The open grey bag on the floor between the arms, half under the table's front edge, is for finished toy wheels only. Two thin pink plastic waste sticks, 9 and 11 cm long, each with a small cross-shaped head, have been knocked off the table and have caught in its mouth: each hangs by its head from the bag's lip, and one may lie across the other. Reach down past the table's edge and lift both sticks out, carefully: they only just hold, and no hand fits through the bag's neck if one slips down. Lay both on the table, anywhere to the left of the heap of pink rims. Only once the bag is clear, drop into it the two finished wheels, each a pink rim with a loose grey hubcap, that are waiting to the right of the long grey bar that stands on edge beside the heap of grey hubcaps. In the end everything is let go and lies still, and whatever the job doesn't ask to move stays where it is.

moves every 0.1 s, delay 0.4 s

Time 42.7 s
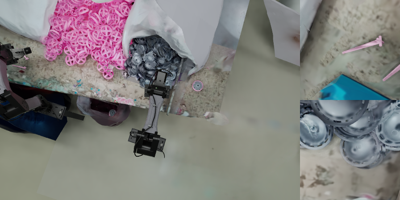C581 R517814314504598522599499487086 L317802366481588544519547414028

R562504520499511502500
R562506533500506502500
R559505537500503501506
R555504535501502500506
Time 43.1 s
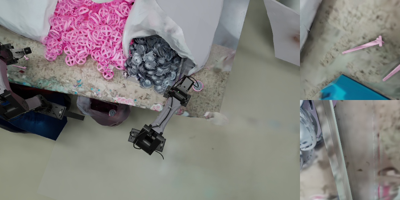C581 R544813308510598518589499454086 L317802366481588544519547414028

R539501524
R525500514500501501500
R508499503
R499498498499500503500
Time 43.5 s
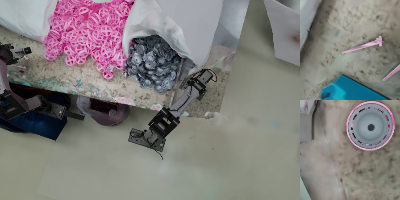C581 R568817321511598516584499445091 L317802366481588544519547414028

R494498494498500504500
R494498494498500503500
R494498494498500503500
R494499494498500503500
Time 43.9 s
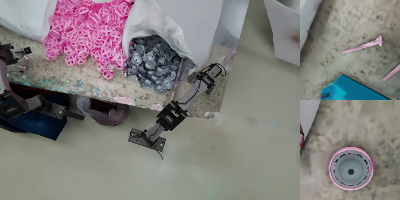C581 R576818326513597518583499444091 L317802366481588544519547414028

R495498495
R497498497
R499498498
hold
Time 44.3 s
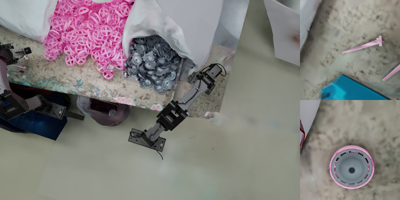C581 R575818326512598517583499445091 L317802366481588544519547414028

hold
hold
hold
hold
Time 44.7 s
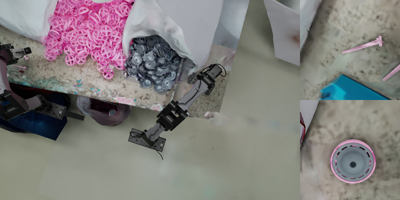C581 R575818325510598516583500444091 L317802366481588544519547414028

R502504502
R503510503
R506525506
R508539509
R509548509
R508550508
R506541507
R506533507502501498500
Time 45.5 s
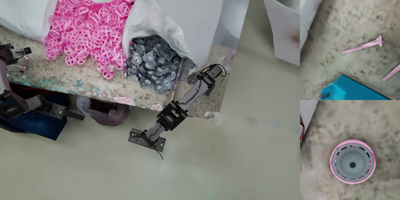C581 R575820325510598516583500445091 L317802366481588544519547414028

R505525506502501498500
R504521505
R502517503
R500514501
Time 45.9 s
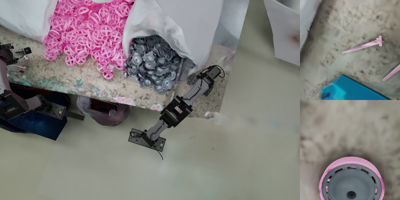C581 R576832326509599514583501445091 L317802366481588544519547414028

R499513500500501500461
R498513499500501500461
R498513499500501500479
R498513499
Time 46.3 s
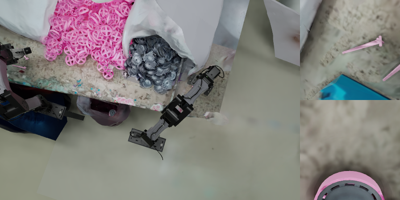C581 R578834328510598516583500444091 L317802366481588544519547414028

R497512499
R497512499
R497512499
R497512499
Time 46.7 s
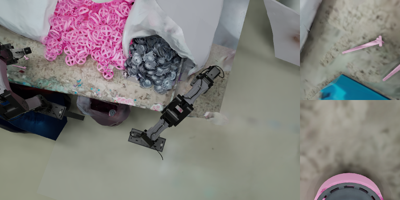C581 R578835328511598516583500444053 L317802366481588544519547414028

R497512499
R497512498
R497512499
R497512499
R497512499
R497512499
R497506499
R497499499
R497496499499500501519
R497493499499500501519
R498493498499501500531
R499492499500501500521
R500492500500501500511
R500492500
